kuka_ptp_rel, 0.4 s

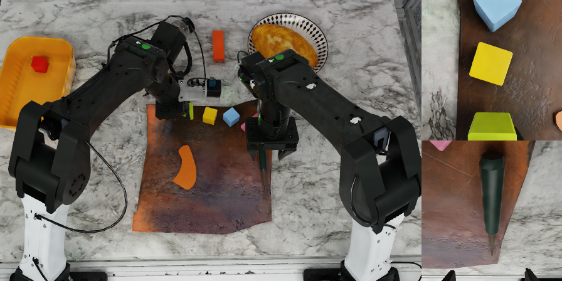R joints 27 116 90 -80 -8 26, 270 -136 73, -31 -1 -95, 1 -100 1, 53. L joints -27 128 103 -56 20 60, 388 43 53, -2 -36 -93, -100 -1 3, 29. Camera 4 3 863, 36 -2 -93, -1 -100 2

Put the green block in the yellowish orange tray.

R: PTP_REL {A1 10.63, A2 5.56, A3 10.88, A4 1.68, A5 4.05, A6 5.75}
R: GRIP(53.4)
L: PTP_REL {A1 12.03, A2 -6.85, A3 -3.01, A4 -2.03, A5 -4.47, A6 -13.17}
L: GRIP(0.0)
